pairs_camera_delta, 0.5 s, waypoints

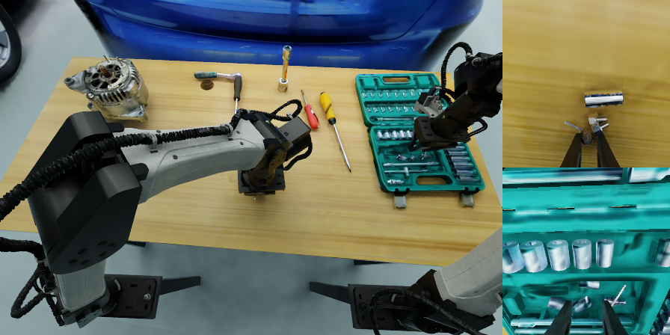R 439 -53 605, 1 42 91, 100 3 -3, 30. L 23 56 588, 2 41 91, 100 -6 1, 15. Camera 575, -2 -41 -91

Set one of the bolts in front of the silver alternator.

R: position x=+0 y=+0 z=+0 grip=-1 | L: position x=+0 y=+1 z=+0 rotation rx=+0.0 ry=-0.1 rz=+0.0 grip=-15
